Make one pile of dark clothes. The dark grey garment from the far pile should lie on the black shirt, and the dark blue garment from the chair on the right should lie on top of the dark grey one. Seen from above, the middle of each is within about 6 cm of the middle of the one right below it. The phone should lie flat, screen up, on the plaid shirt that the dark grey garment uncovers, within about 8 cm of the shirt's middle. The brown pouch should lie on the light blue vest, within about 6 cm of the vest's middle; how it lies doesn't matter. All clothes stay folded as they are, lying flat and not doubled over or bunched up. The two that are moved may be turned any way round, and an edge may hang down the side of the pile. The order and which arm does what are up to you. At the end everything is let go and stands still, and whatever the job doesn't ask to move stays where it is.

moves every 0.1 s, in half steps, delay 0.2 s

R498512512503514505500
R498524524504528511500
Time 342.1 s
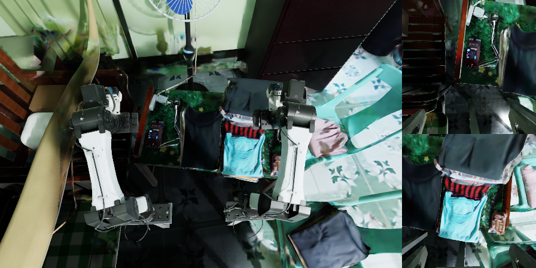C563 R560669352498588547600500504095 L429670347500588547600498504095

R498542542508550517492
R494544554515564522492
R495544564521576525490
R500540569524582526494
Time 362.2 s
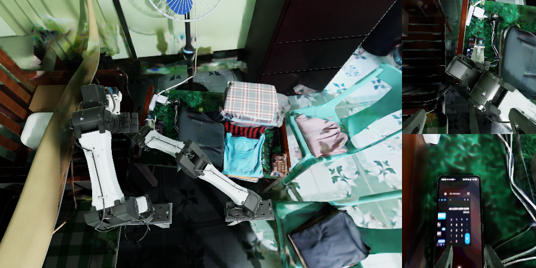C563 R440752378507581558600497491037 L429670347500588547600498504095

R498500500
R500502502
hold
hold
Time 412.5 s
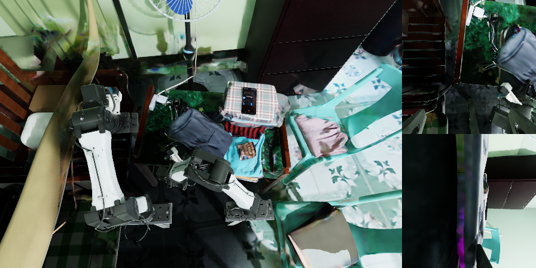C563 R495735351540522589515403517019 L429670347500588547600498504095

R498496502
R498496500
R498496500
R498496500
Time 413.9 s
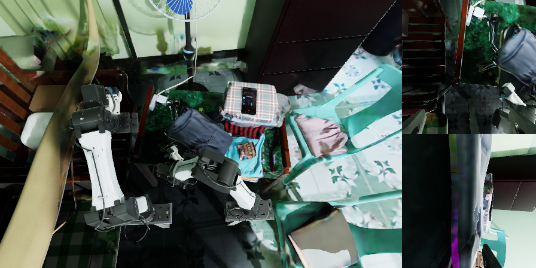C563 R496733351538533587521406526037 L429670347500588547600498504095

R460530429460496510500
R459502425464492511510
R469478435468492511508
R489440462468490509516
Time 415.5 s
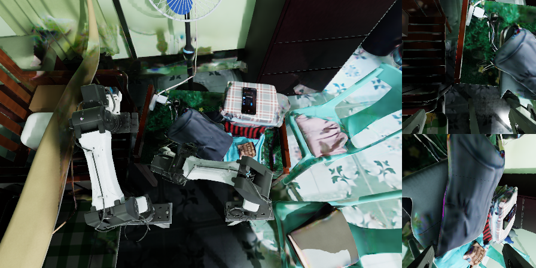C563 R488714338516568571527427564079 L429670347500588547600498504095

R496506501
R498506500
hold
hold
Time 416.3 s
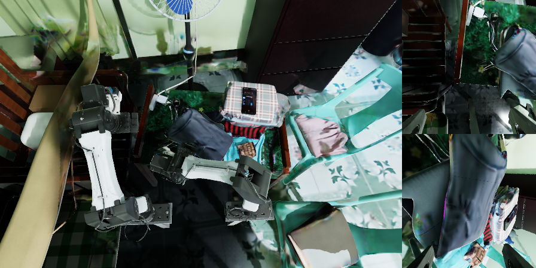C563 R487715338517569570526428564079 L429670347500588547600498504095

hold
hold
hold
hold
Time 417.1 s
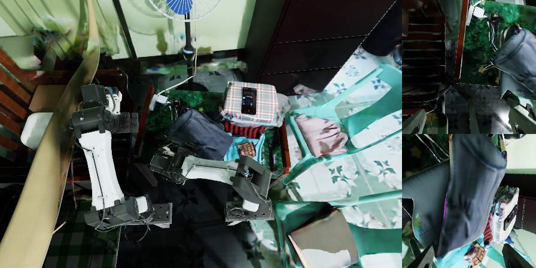C563 R487715338517569570526428564079 L429670347500588547600498504095

done
